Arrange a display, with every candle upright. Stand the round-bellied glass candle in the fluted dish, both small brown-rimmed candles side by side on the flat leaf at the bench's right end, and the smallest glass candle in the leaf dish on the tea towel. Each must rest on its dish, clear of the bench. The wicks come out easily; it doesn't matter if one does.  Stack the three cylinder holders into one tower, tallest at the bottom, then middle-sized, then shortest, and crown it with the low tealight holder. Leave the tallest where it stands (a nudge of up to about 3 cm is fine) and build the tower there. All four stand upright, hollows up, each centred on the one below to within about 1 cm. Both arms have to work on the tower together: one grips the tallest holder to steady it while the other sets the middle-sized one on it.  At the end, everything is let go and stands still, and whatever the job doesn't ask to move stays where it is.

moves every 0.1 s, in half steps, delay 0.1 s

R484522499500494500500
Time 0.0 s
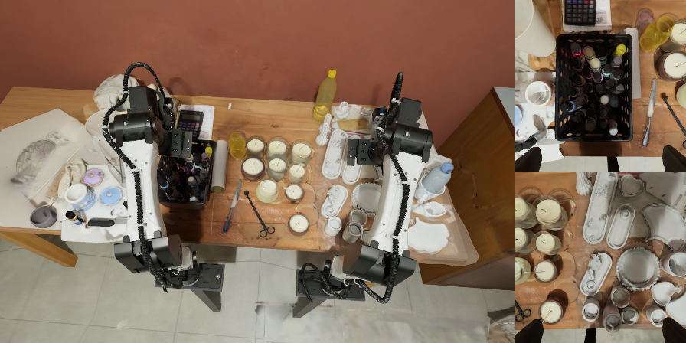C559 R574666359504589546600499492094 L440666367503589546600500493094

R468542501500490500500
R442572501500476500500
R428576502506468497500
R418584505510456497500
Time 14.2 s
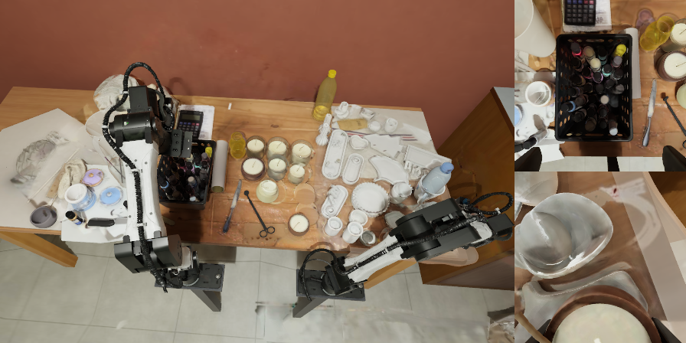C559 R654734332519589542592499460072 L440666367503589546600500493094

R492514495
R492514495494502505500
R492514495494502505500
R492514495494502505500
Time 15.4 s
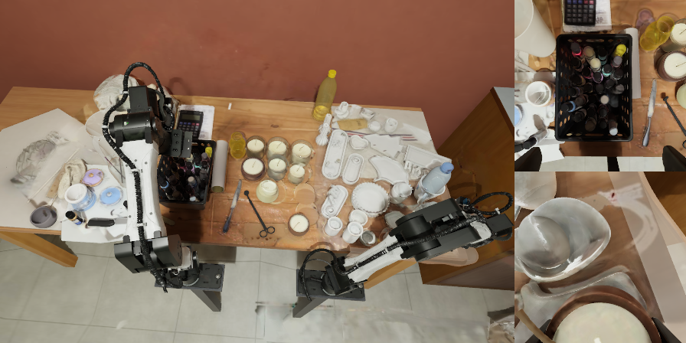C559 R654734332520588543592498460080 L440666367503589546600500493094

R489518491493502507514
R495504494494502503500
R497500494
R497500494
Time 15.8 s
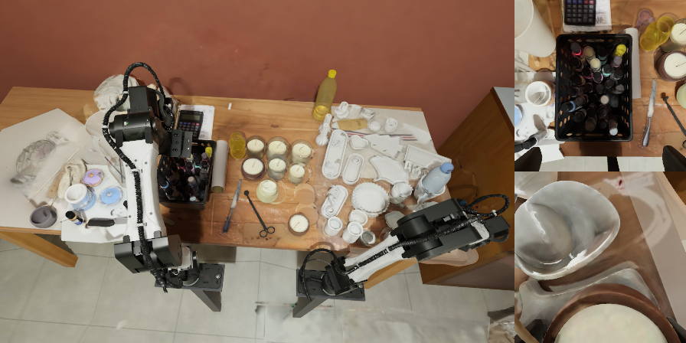C559 R653737332518589543592500460093 L440666367503589546600500493094

R497484490
R495470488
R495456484
R494440482
R494424480
R500410482495502494500
R493402487497500492500
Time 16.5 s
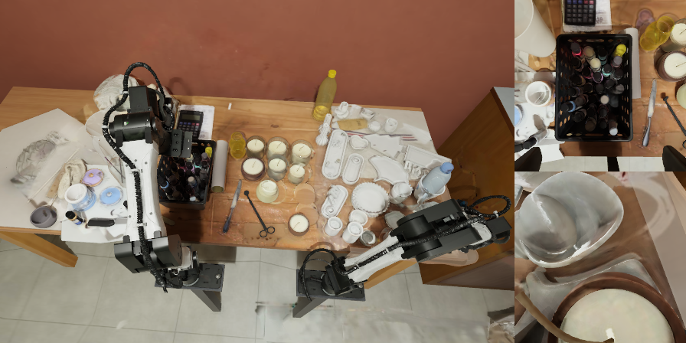C559 R652734330516590542592502460093 L440666367503589546600500493094

R483402487497498494500
R457412494498494496500
R438418497498492496500
R408424506498486496500
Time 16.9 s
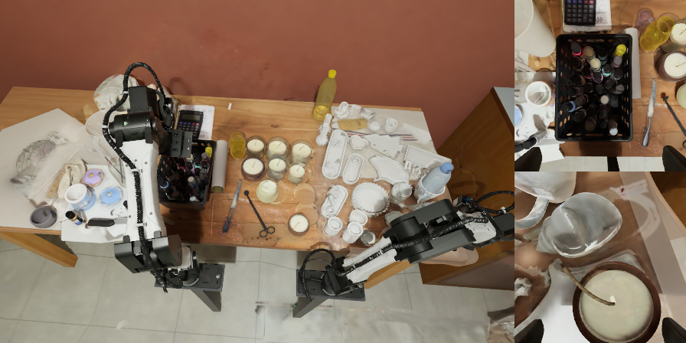C559 R649724329518589542592500461093 L440666367503589546600500493094

R381434512498482500500
R353444523498474502500
R342448528498470502500
R332452529498466504500
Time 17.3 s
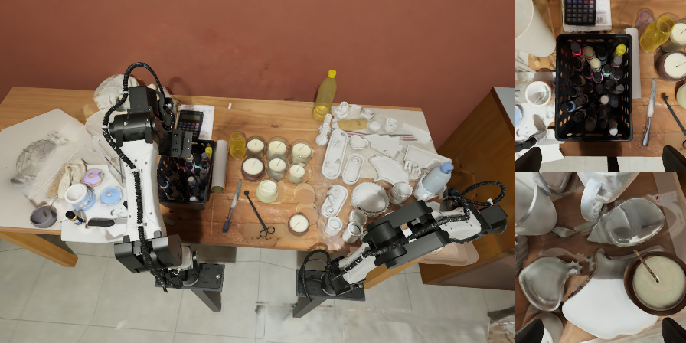C559 R631717332514589544596498472093 L440666367503589546600500493094

R330454529500464504500
R328458527500462504500
R326464525500460504500
R325468523499460506500
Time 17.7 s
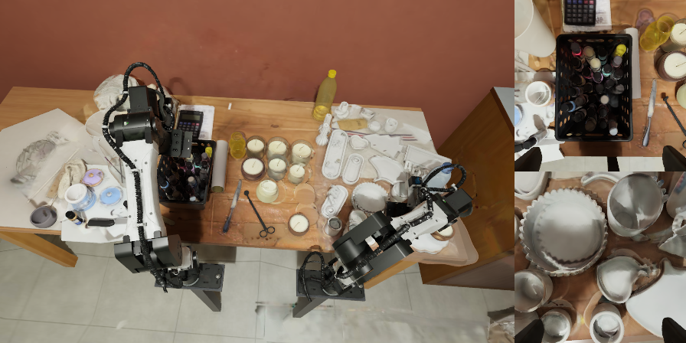C559 R606711339506588547600497494093 L440666367503589546600500493094

R325472521499462506500
R329476517497466508500
R332480513497468506500
R342484510494474505500
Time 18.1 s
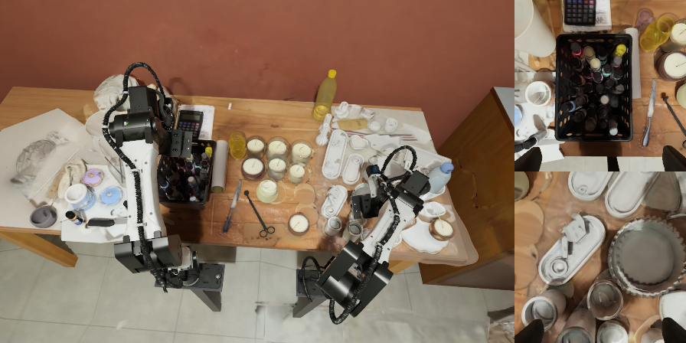C559 R577707346490587549597498523093 L440666367503589546600500493094

R350488509492478503500
R358490510494482501500
R365490516496486498500
R372488527500490496500
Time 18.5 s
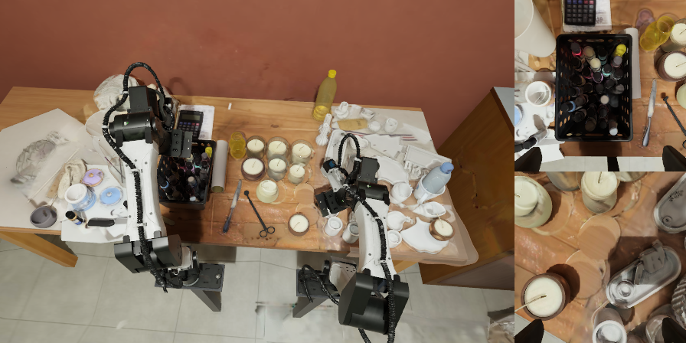C559 R549707349476588541588501548093 L440666367503589546600500493094

R375488539504492496500
R382486553508498495500
R385478564514500497500
R406480569518504500500
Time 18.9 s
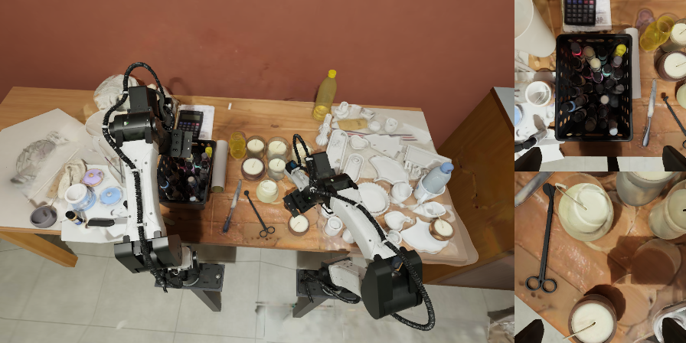C559 R528711350473591531580503560093 L440666367503589546600500493094

R426490567518508500500
R455500560518512500500
R473504557518512500500
R486490547518512502500
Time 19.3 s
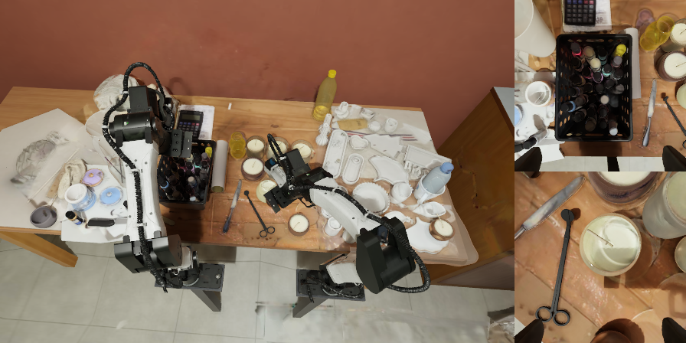C559 R516717357472591532578502562093 L440666367503589546600500493094

R495484533516510501500
R500482520512508499500
R503484514510508497500
R505486510508508497500
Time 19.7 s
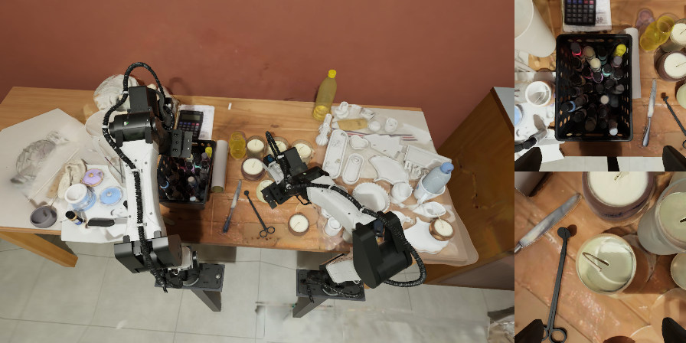C559 R515716360471589535579501561093 L440666367503589546600500493094

R505486510508508497500
R507488507506508497500
R507488507506508497500
R507488507506508497500
R507488507506508497500
R507488507506508497500
R507488507506508497500
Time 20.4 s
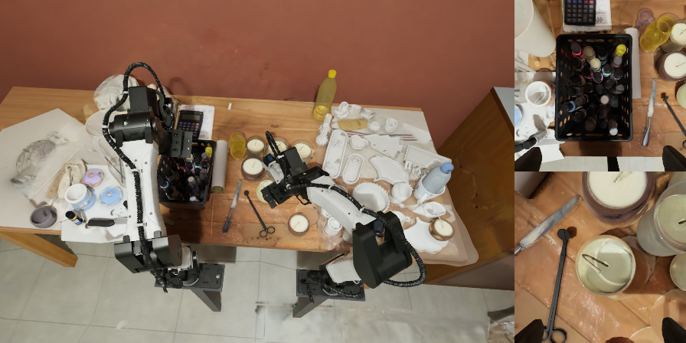C559 R515716360471589536579501561093 L440666367503589546600500493094

R505488508506506497500
R503488506506504497500
R500488504
R500488504
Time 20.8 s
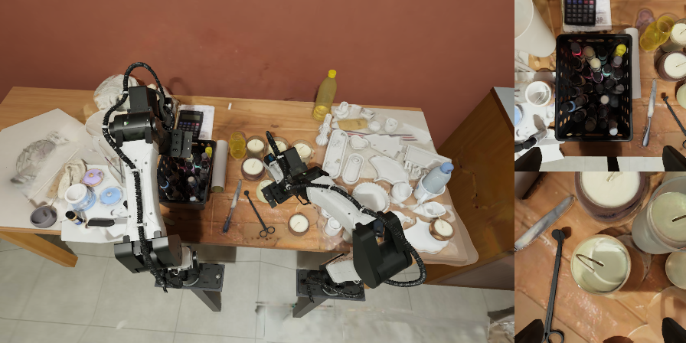C559 R515716360474589537581499559093 L440666367503589546600500493094

R500488504
R498488504
R498488502
R498488502
R498488502
R498488504
R493496509
R487504515506500501500
R484516521506500503500
R484532521
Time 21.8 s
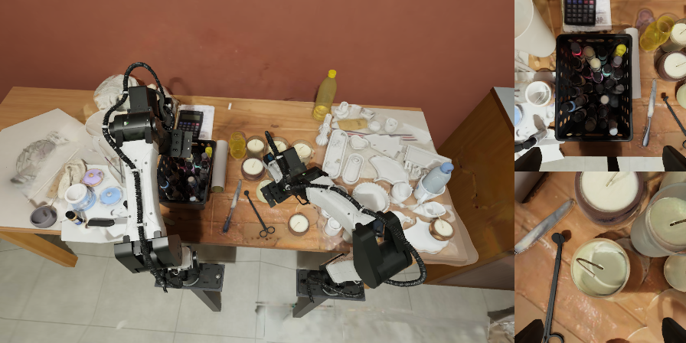C559 R514716362473588540581498559093 L440666367503589546600500493094

R486544521
R484544521
R484542523
R484540523
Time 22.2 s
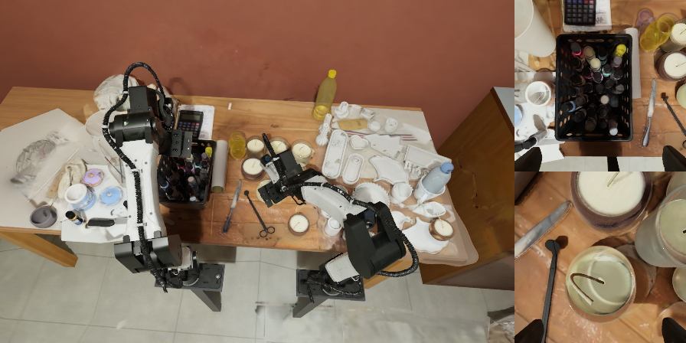C559 R512723364473588539581499559093 L440666367503589546600500493094

R484542521
R484542523
R484542523
R486542523
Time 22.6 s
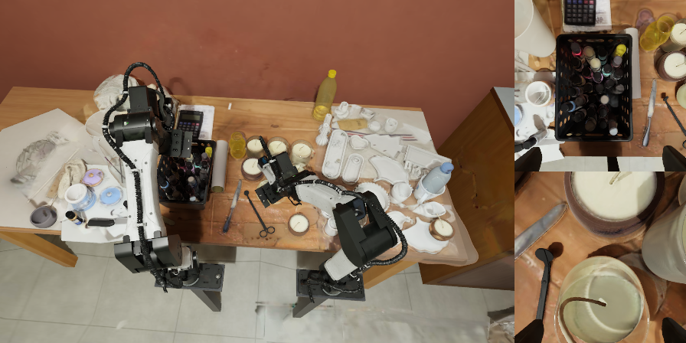C559 R510729367473588539581499559093 L440666367503589546600500493094

R486538521
R487536517
R491528511500502500500
R495522507
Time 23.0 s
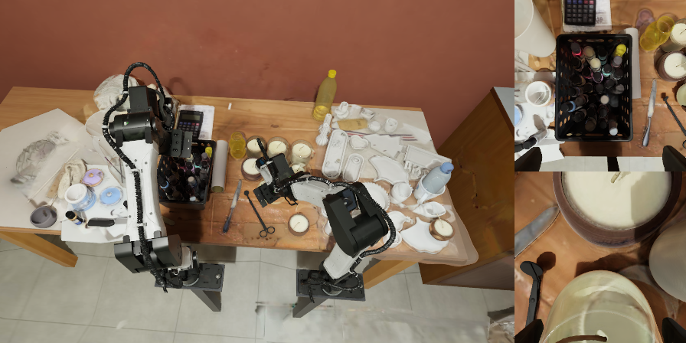C559 R509735370473588540581499558093 L440666367503589546600500493094

R498514502
R500512500
R502512498
R502512498
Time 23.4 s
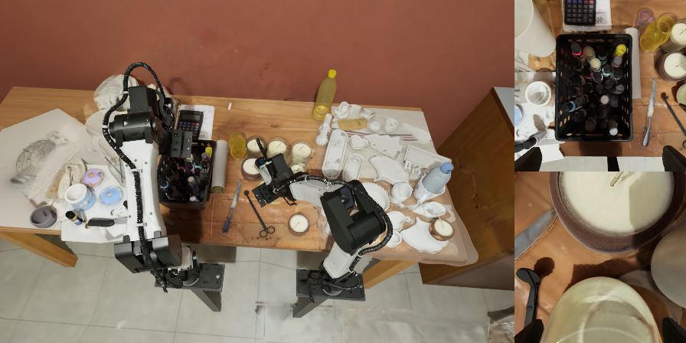C559 R508735370472587541582499558093 L440666367503589546600500493094

R502512496
R502512498
R502512496
R502512496
R502512496
R502512498
R502512498
R502510498
R502510496
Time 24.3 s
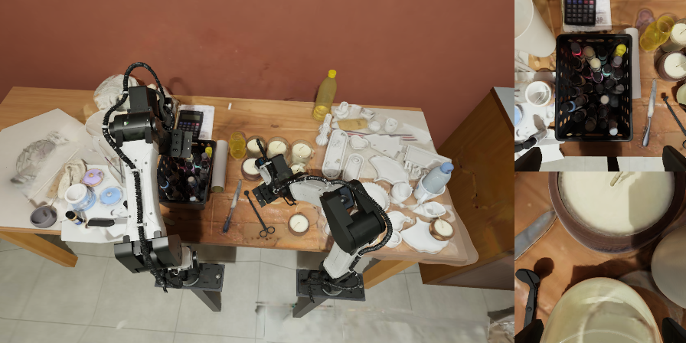C559 R508735370472587541582499558093 L440666367503589546600500493094

R502510496
R502510496496500498494
R502510496496500498494
R504510496496500498488
R502510496496500498488
R502510496496500498488
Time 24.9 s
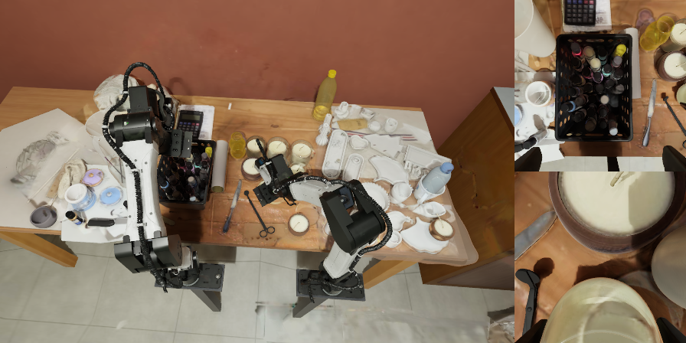C559 R508735370472587541582499558082 L440666367503589546600500493094

R502510496496500498488
R502510496496500498494
R502510496496500498494
R502488496498498498494
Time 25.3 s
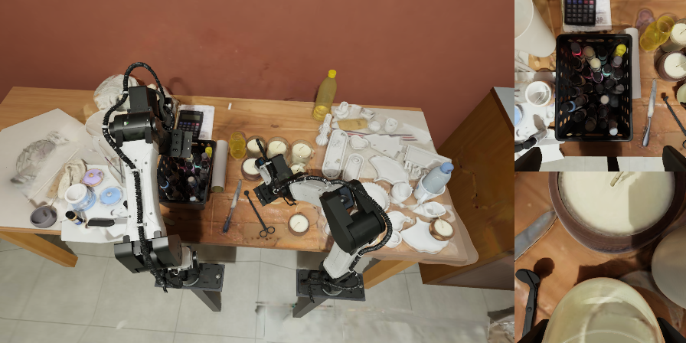C559 R508735370472587541582499558082 L440666367503589546600500493094

R502466496498498498504
R503446492498500498500
R503428486498502498500
R520406472502508500500
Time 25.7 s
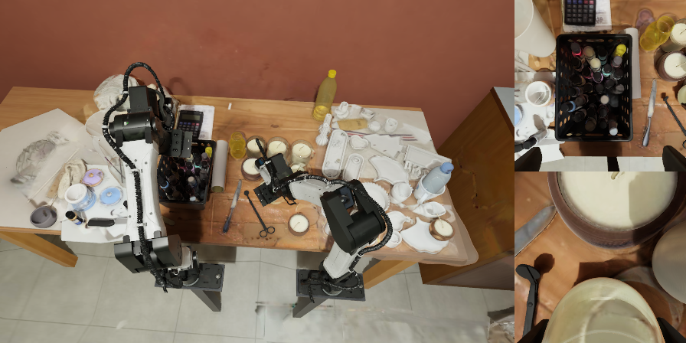C559 R509735368475590536582500558082 L440666367503589546600500493094

R535384467508516503500
R570374472512526505500
R602386475512536505500
R621416479508540503500
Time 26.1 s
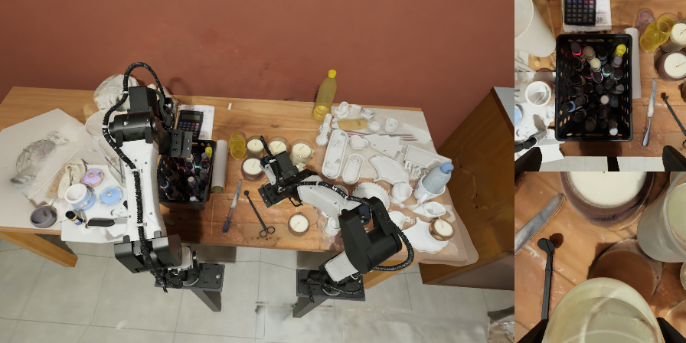C559 R516720363477589540586500550082 L440666367503589546600500493094

R629442481504542500500
R627458481502540498500
R625460485504542500500
R640458490508548499500
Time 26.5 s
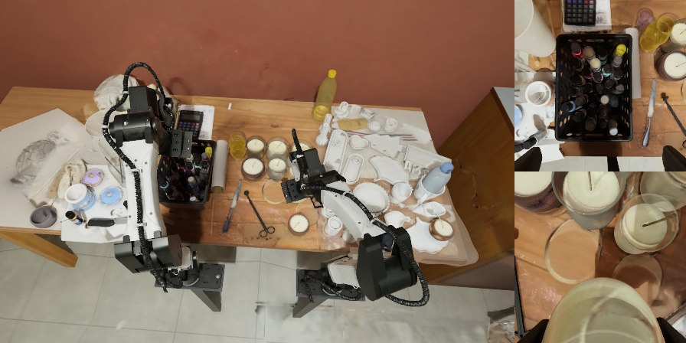C559 R537715361488589543596500527082 L440666367503589546600500493094

R652458493510550499500
R660462496510552499500
R659466500510550499500
R655470504510546497500
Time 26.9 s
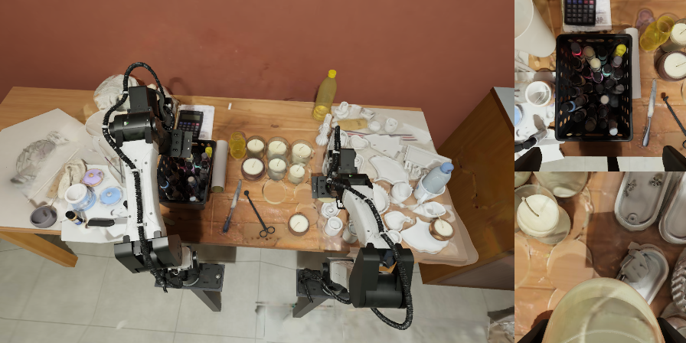C559 R564714360505590544600499492082 L440666367503589546600500493094

R650472513512542497500
R647476525514534497500
R648474537518530496500
R627480547522520494500
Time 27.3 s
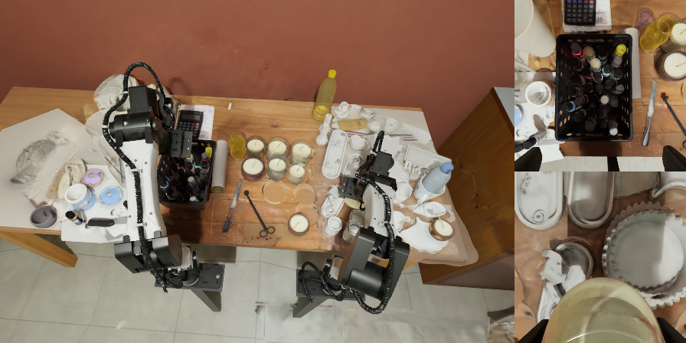C559 R588718356515592536593498464082 L440666367503589546600500493094

R609486551523512490500
R566494548525502490500
R540498545523496490500
R522486540523492490500
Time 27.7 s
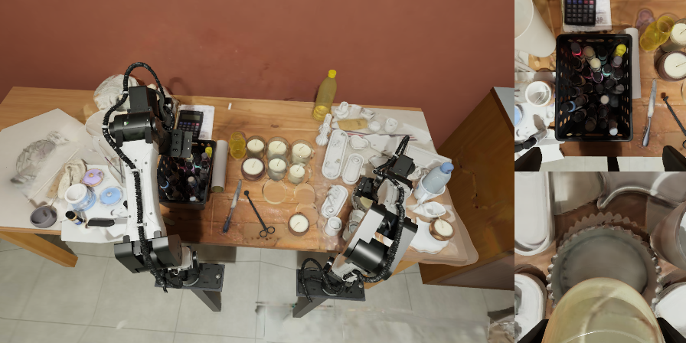C559 R600723359519591536590498456082 L440666367503589546600500493094

R513484531519492492500
R510476525517494492500
R510472525515494493500
R510474521514494495500
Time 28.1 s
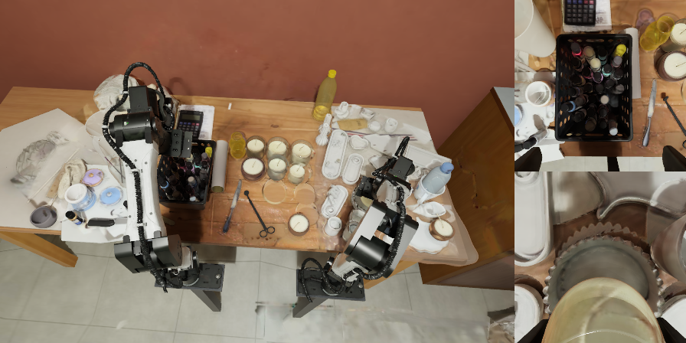C559 R601724360520590538590499456082 L440666367503589546600500493094

R508474521514494495500
R508474521514494495500
R508474521514494495500
R508474521514494495500
R508474521514494495500
R508474517512494495500
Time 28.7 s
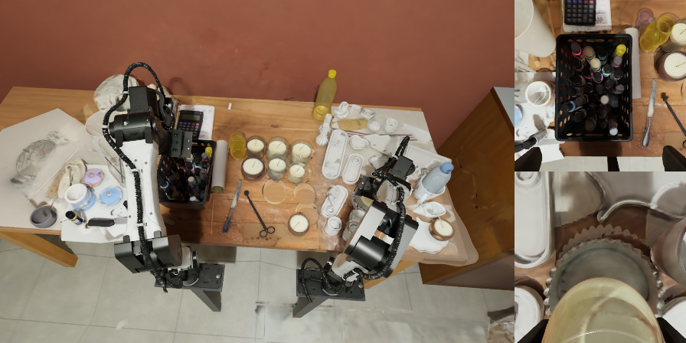C559 R601724361520589540590499457082 L440666367503589546600500493094

R507478513510496495500
R507480509508498495500
R507482507508498495500
R505482506506500497500
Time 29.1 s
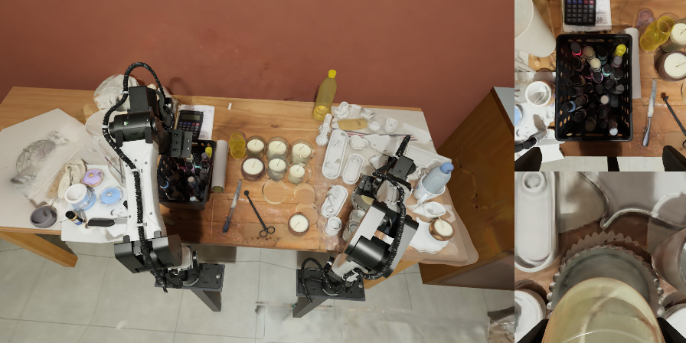C559 R601723362520588542591499459082 L440666367503589546600500493094

R505482506506500497500
R504484504
R504484504
R504484504
R504484504
R504484504
R504484504
R502484504
R502484504
R502486504
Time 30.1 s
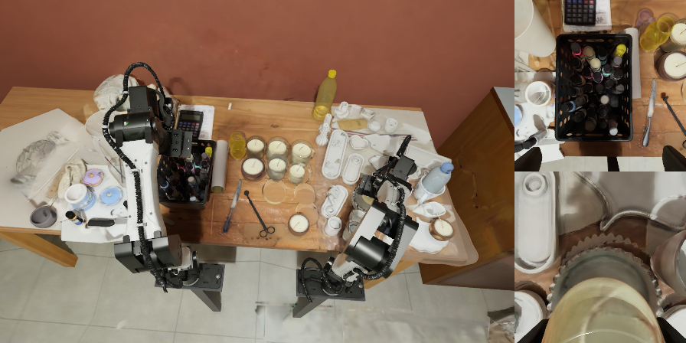C559 R602722362520588543591499459082 L440666367503589546600500493094

R502490504
R502492504
R502492504
R502492504
R502492504
R502492504
R502492504
R502492504
R502492504
R502494504
R502494504
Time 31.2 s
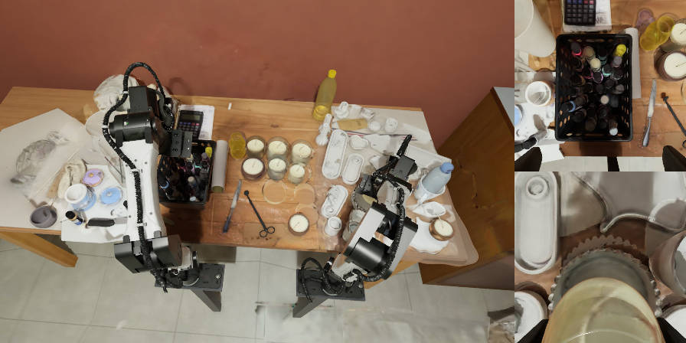C559 R602722363521587544591499459082 L440666367503589546600500493094

R502496504
R502496504
R502496504
R502496502
R502506504
R505518506
R505528506
R504542502498498500500
R499558494
R495570490492498505500
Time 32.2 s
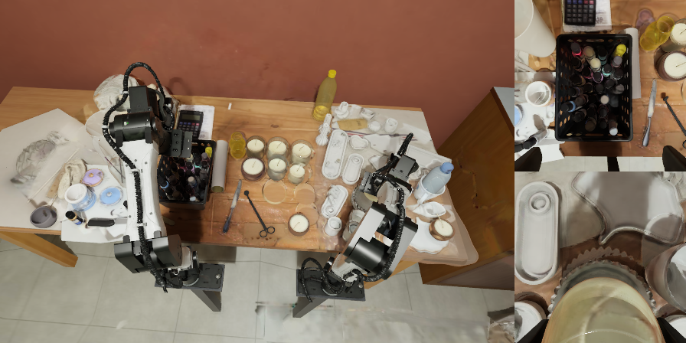C559 R603721365523585548591498459082 L440666367503589546600500493094

R493564489490500505500
R493558491492500505500
R493552493492500505500
R493556491492500505500
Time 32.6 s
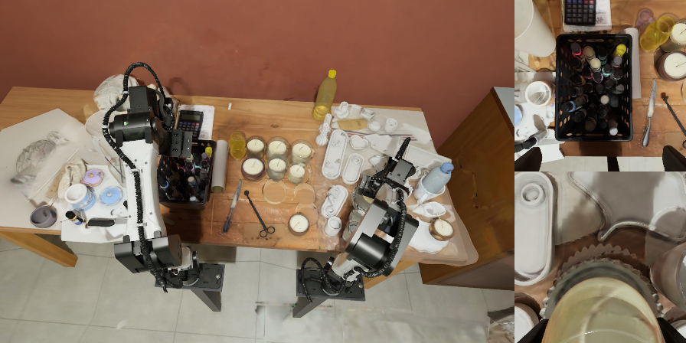C559 R604725365523585548591498459082 L440666367503589546600500493094

R491556489490500505500
R491556487490500505500
R491554487490500505500
R491556487490500505500
